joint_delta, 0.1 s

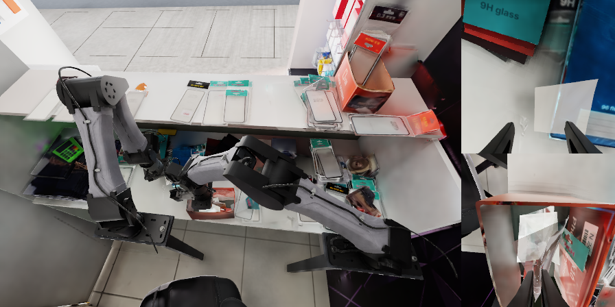R joints 73 160 116 -46 0 -24, 143 156 -250, 0 0 -100, 99 10 0, 9. L joints 12 139 35 28 -3 -15, 259 378 -285, 20 10 -97, 44 -90 0, 55. Camera -83 -8 474, 52 11 -84, 12 -99 -6

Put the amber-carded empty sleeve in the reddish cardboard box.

R500528508507505510515 L500500500500500500501
